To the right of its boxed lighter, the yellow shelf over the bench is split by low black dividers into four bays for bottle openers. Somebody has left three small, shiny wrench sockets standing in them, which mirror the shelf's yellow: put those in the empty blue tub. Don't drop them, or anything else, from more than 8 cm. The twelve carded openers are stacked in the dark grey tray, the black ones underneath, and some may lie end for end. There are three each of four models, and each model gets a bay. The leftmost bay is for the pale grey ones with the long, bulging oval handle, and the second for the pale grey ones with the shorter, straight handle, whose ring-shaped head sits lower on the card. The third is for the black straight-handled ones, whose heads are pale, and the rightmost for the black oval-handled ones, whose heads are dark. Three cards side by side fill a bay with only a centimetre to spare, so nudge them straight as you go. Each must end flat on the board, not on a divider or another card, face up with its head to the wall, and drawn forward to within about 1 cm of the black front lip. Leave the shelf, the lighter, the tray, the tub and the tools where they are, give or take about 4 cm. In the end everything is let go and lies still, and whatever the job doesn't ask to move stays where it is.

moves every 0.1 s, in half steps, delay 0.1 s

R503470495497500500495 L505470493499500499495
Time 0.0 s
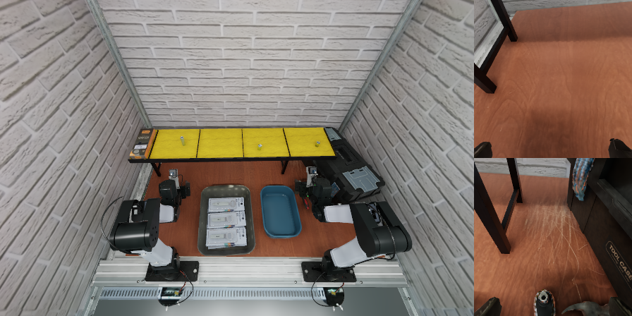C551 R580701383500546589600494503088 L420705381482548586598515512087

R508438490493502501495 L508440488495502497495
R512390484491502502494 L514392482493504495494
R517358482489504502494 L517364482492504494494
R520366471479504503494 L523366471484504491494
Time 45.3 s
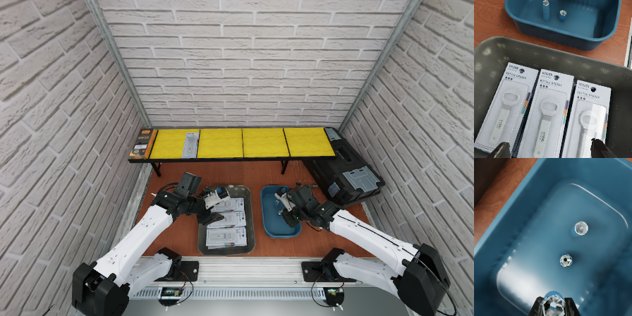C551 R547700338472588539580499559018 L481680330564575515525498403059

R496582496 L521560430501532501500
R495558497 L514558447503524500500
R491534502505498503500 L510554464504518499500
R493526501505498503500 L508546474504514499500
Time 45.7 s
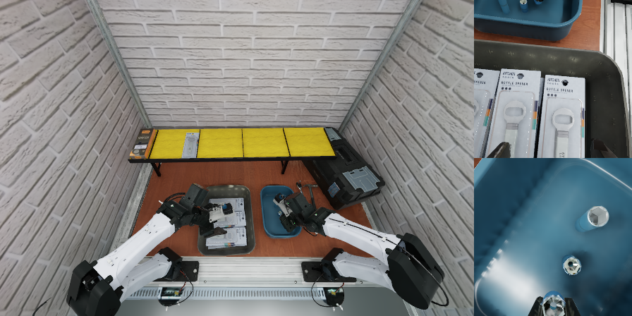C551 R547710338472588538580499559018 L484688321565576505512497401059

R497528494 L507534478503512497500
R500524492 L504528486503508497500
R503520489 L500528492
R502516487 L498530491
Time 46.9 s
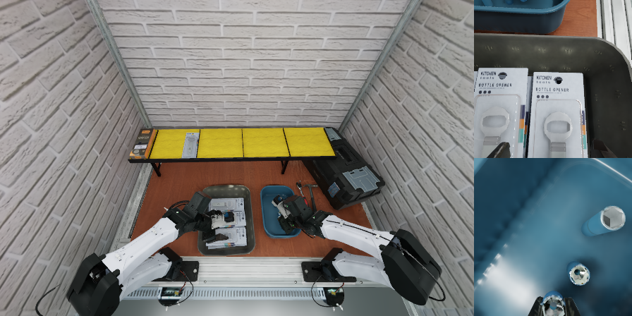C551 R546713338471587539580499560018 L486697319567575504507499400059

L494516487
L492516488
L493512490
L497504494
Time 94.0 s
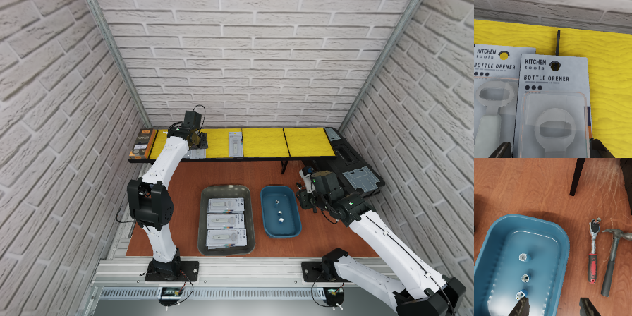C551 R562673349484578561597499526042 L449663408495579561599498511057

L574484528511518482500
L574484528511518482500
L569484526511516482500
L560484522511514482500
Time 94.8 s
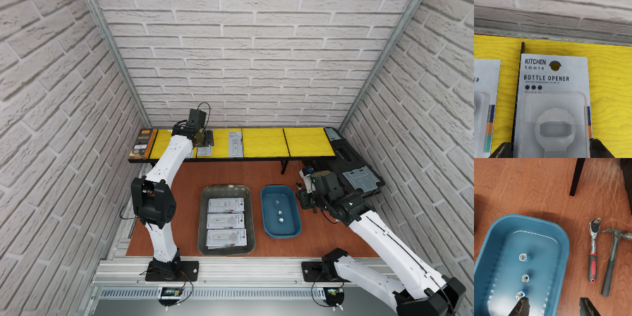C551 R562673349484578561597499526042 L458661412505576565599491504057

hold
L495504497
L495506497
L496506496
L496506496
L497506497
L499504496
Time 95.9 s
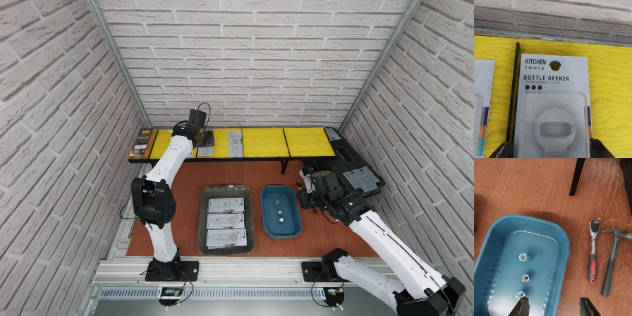C551 R562673349484578561597499526042 L458662412505576565599490503057

L500494500
L500496500
L500494500
L500496500
L500496500
L500506500
L501514501
L501522501
L501520501500500500500
L503510503
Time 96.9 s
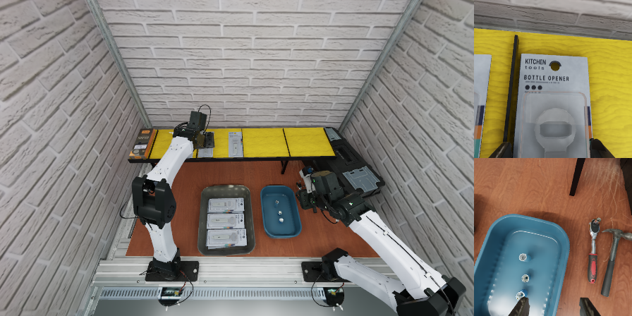C551 R562673349484578561597499526042 L459666412506577564599490503057

hold
hold
hold
hold
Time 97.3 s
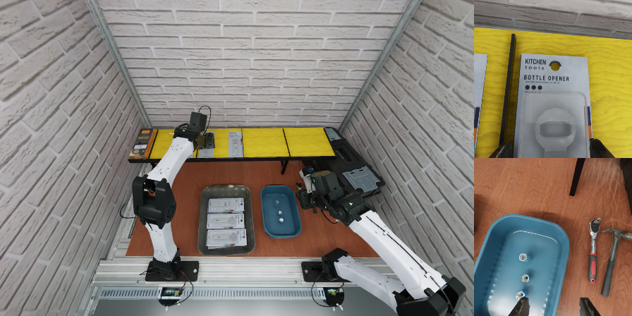C551 R562673349484578561597499526042 L459666412506577564599490503057

hold
hold
L490500498
L483500496
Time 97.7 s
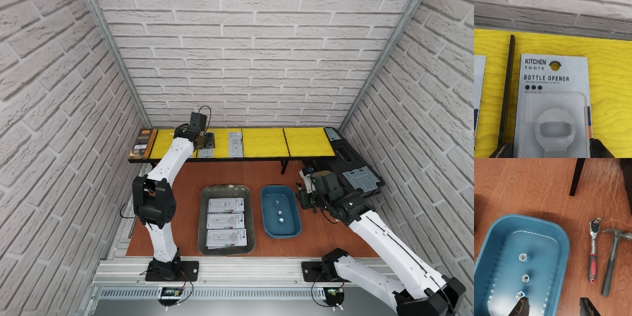C551 R562673349484578561597499526042 L459666413506576565599490503057

L479500495
L481500493
L480500496
L482500498
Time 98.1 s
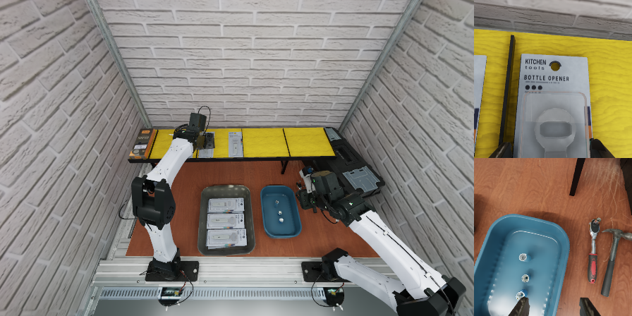C551 R562673349484578561597499526042 L459666412507576565599489502057

L482502498
L482502498
L482502498
L482502498
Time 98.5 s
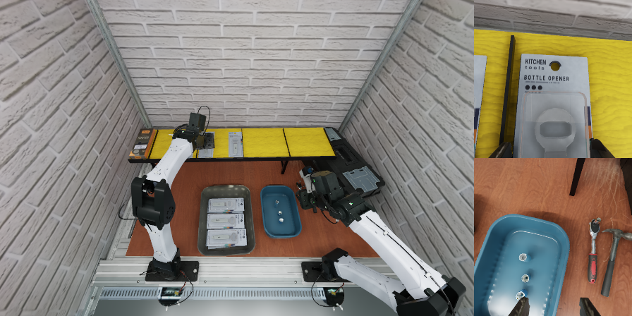C551 R562673349484578561597499526042 L459666412508576565599489502057

L483502496
L483502496
L485502498
L485502498497496503500
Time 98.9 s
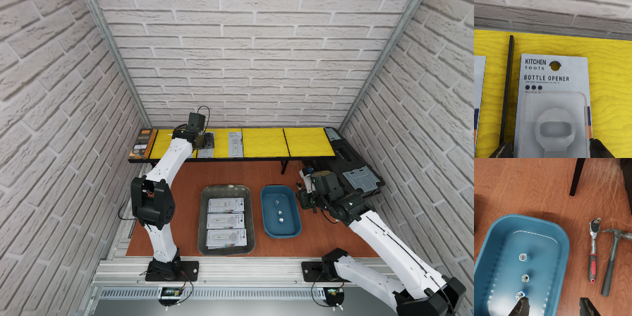C551 R562673349484578561597499526042 L459665412509576565599488501057

L485502498497496503500
L485502498497496503500
L485502498498496504500
L485502498498496504500
L486502499498496504500
L486504499498496504500
L487504498498496504500
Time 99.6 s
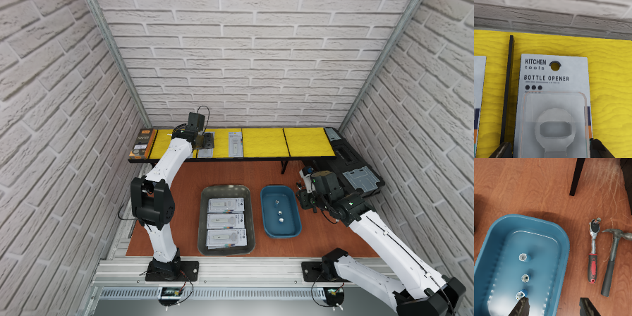C551 R562673349484578561597499526042 L459665412509576565599488501057

L487504498498496504500
L487504498498496504500
L487504498
L487504498498496504500
L487504498498496504500
L489504499498496504500
L489504499
L489504499
L489504499
L496502501499498501500
L503498500500500500500
L503498500500500500514
hold
L501502501500498500496
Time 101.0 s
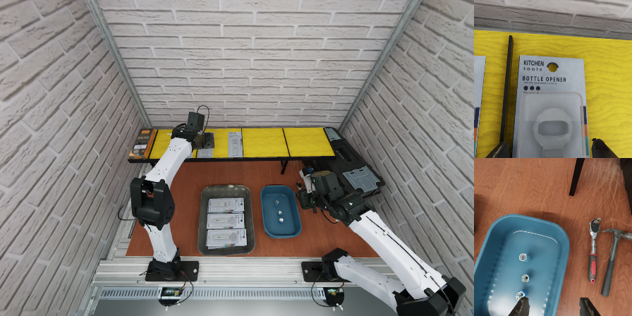C551 R562673349484578561597499526042 L459665412510576565599488500065

L499506501499498501494
L501506501499500501495
L507506502
L507506502
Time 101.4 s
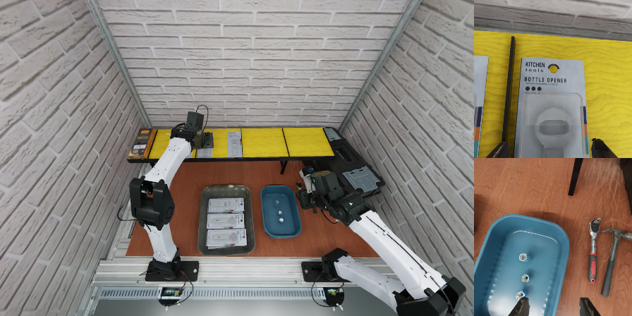C551 R562673349484578561597499526042 L458664412508576565599488501060

L507506502
L507506502
L507506502
L508494503
L508482503
L511480501501500513500
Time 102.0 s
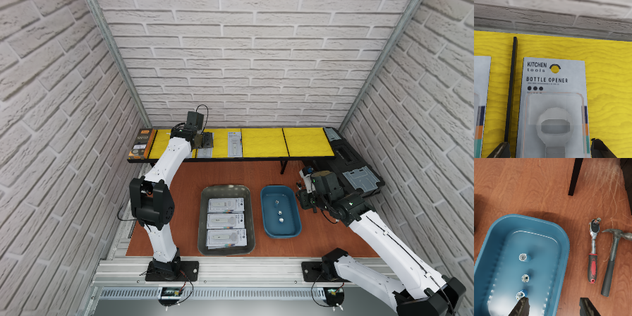C551 R562673349484578561597499526042 L454663411503577564600492505059

L535480500505508517500
L554488503505514512500
L565492506506520500500
L565494509505520490500
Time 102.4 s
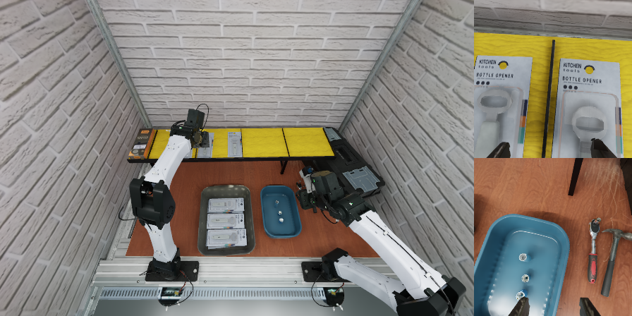C551 R562673349484578561597499526042 L450662410489577563599506510059

L563494513506520486500
L566494513507520483500
L567492515507520483500
L564492515507520483500
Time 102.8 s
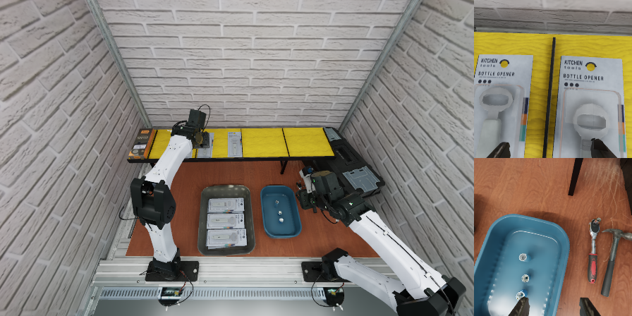C551 R562673349484578561597499526042 L451662410489577563599508509059

L555492513507516483500
L538492509504512486500
L522494504502508490500
L513498502502506493500
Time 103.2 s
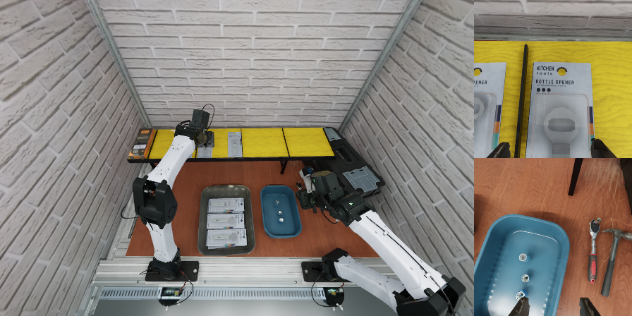C551 R562673349484578561597499526042 L457661412497576565600502503059

L507500499
L503502497
L497504494
L496506496
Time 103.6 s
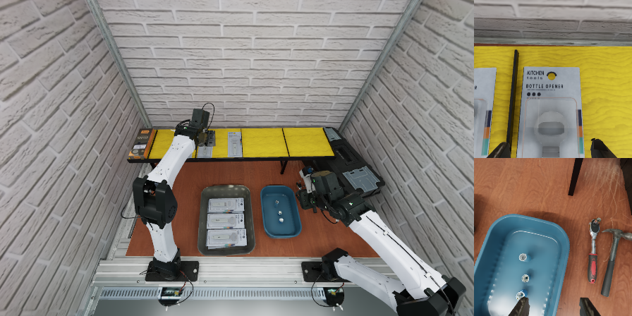C551 R562673349484578561597499526042 L459660412500575566600499501059

L495506494
L496504496
L495500497
L496494498
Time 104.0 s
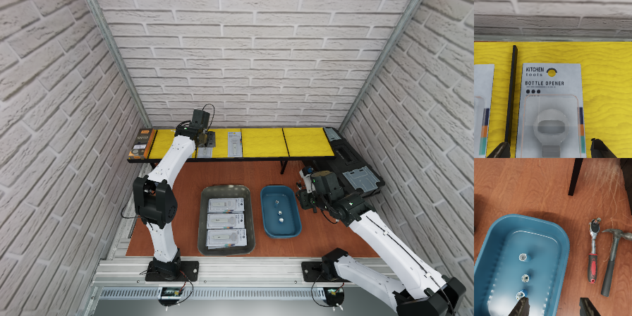C551 R562673349484578561597499526042 L459662412500576565600500501059

L496494498
L496494498
L499504496
L500510494
L500510494
L501502499
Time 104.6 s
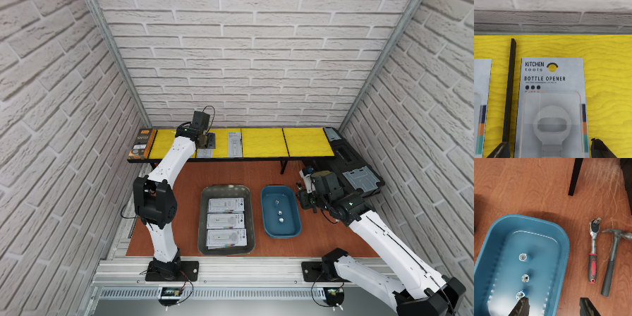C551 R562673349484578561597499526042 L458665411499577563600501501059

L501498501
L501494501
L503496503
L504500504
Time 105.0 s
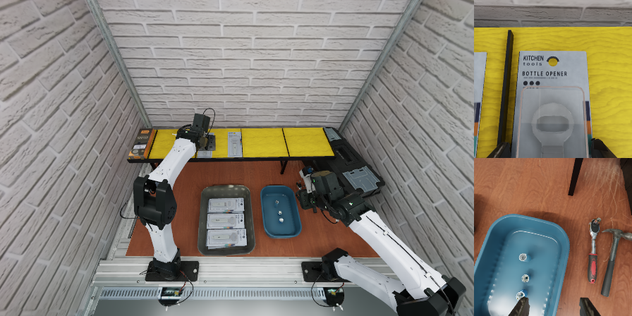C551 R562673349484578561597499526042 L458667411499577564600500501059

L503502503
hold
hold
hold
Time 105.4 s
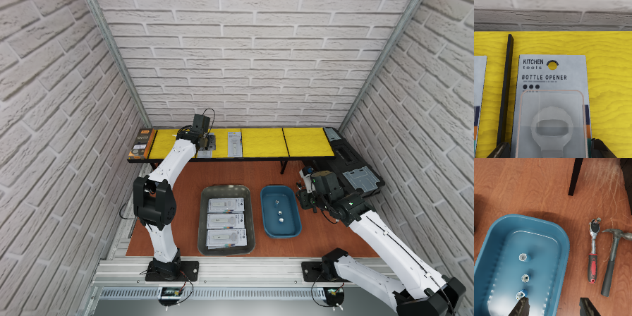C551 R562673349484578561597499526042 L458666412499575566600500501059

hold
hold
hold
hold
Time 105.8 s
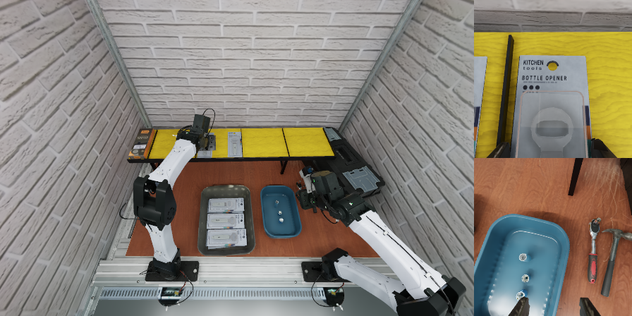C551 R562673349484578561597499526042 L458667412499575566600500501059

hold
hold
L501502499497500500495
L501500499497500500495
L501500499497500500494
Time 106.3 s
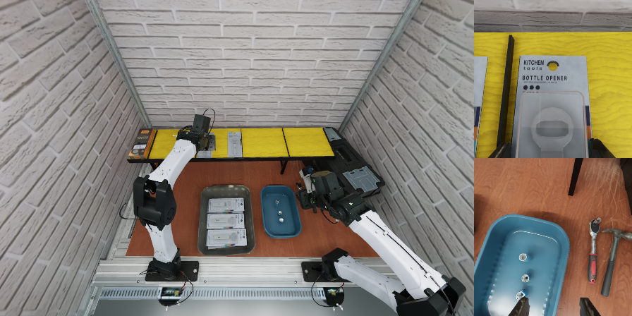C551 R562673349484578561597499526042 L458667412499575566600501501055

L501500499499500499494
L501500499499500499494
L499500499499500499494
L499500499499500499495
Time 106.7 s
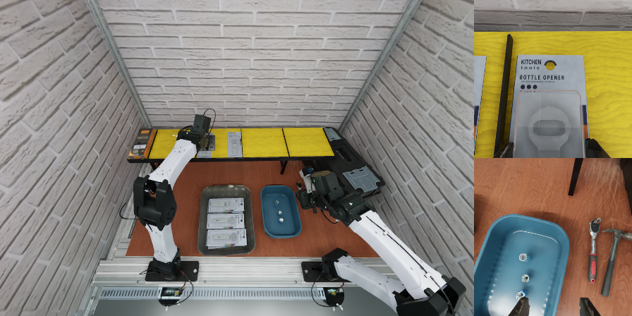C551 R562673349484578561597499526042 L459667411499575566600501501051

L499500499499500499495
L493498501500498500507
L487496501500496500500
L481494503501494501500
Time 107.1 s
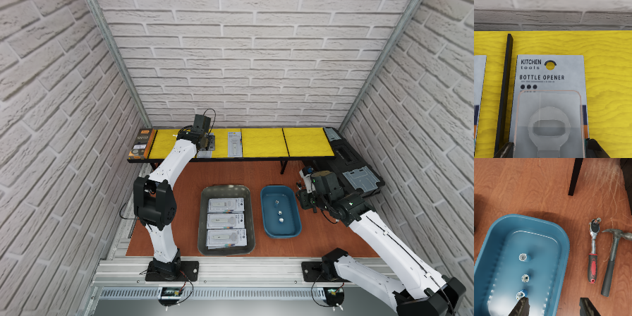C551 R562673349484578561597499526042 L459667411499575566600501501051

L484494503
L489494502
L490494504
L490494504
L488494505
L488494505
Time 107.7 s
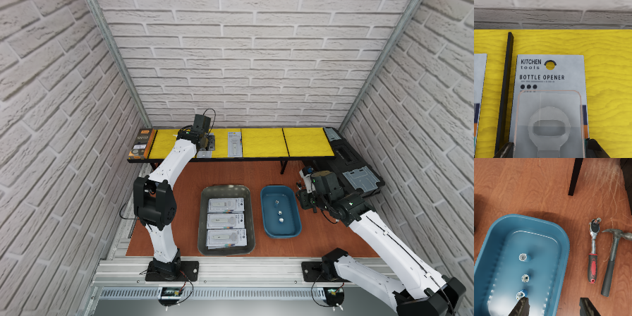C551 R562673349484578561597499526042 L459666411499576565600501501051

L490494504
L490494504
L491494505
L491494505
L496494504
L498494504
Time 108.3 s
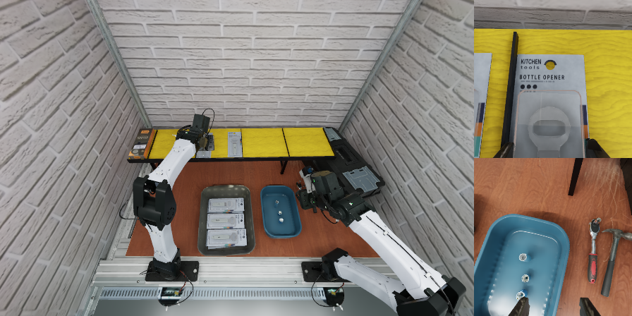C551 R562673349484578561597499526042 L458667411498576565600500503051

L498494504
L498494504
L498494504
L498494504
L498496504
L498496504
L498496504
L498496504
L498496504
L498496504503500500514
L500496503503500500507
hold
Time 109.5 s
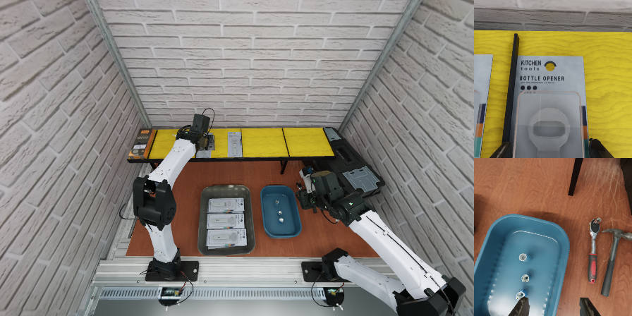C551 R562673349484578561597499526042 L458665412498575567600500503062

L496504496
L499506493
L499506493
L499506493
L497480494
L495456494
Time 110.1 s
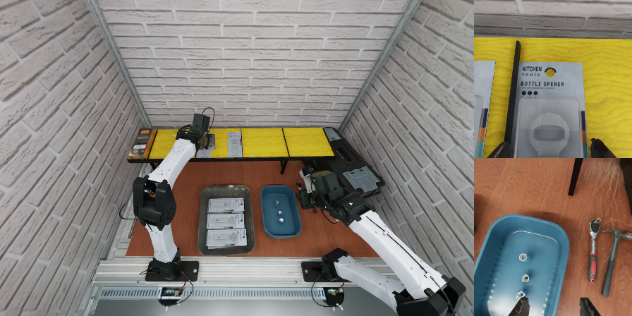C551 R562673349484578561597499526042 L457665412497574567600501503059

L470442487496500498500
L453450478496500498500
L448478463489500499500
L453496469489504497500
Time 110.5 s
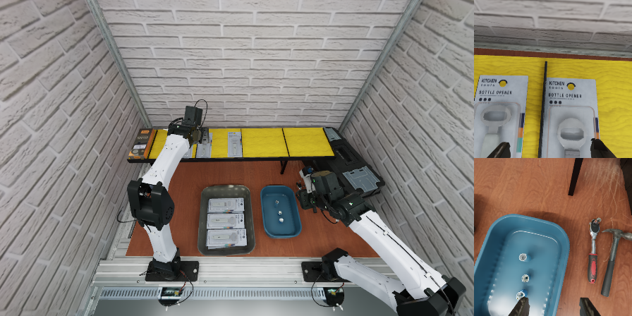C551 R562673349484578561597499526042 L447655411493573568600502508059

L466506480492506497500
L475516490493508495500
L483524493492510494500
L495524497492510494500
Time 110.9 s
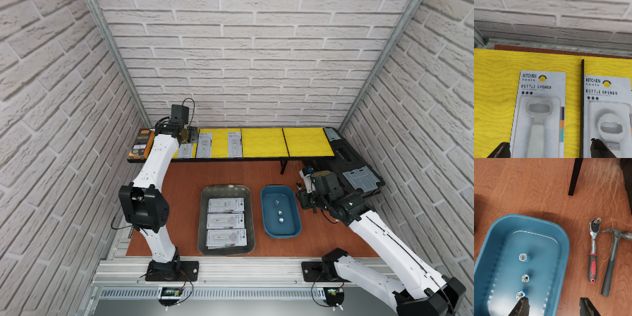C551 R562673349484578561597499526042 L438654410490574567599503511059

L507518499495510494500
L513520499495510494500
L514522501495510494500
L508524503495508494500
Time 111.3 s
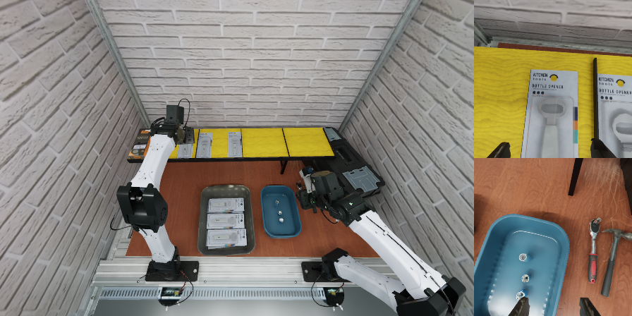C551 R562673349484578561597499526042 L435654410491574566599503510059

L505524503496508493500
L507526505496508493500
L511526506496508493500
L517518507497508494500
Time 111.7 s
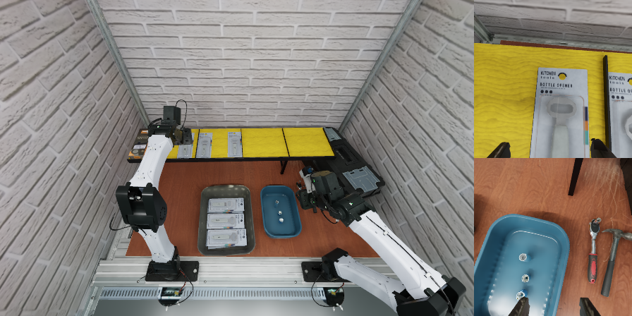C551 R562673349484578561597499526042 L432656410491575565599503511059

L522516507497510494500
L524516506497510494500
L524516506499508493500
L522516507499508493500
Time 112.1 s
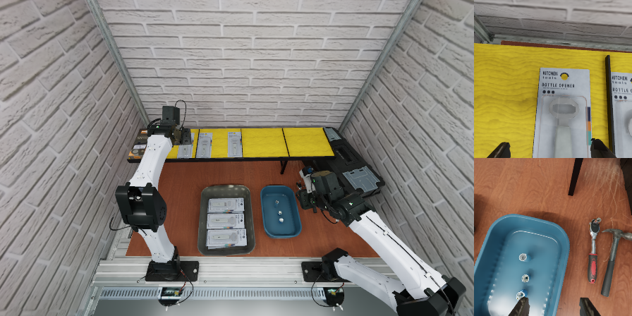C551 R562673349484578561597499526042 L432656410491575566599503510059

L522516507499508493500
L520514504497506494500
L517512504497504497500
L511512503
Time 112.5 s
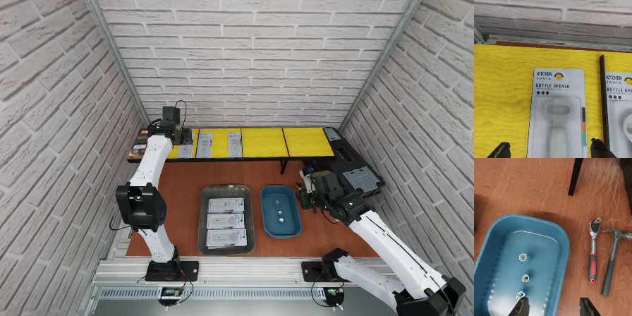C551 R562673349484578561597499526042 L433656410494575566600501508059

L505512503
L505510503
L504510502
L504508502
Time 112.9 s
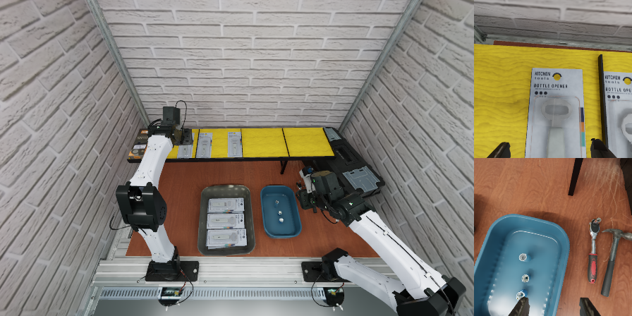C551 R562673349484578561597499526042 L434657410494575565600501508059

L503504500
hold
hold
hold
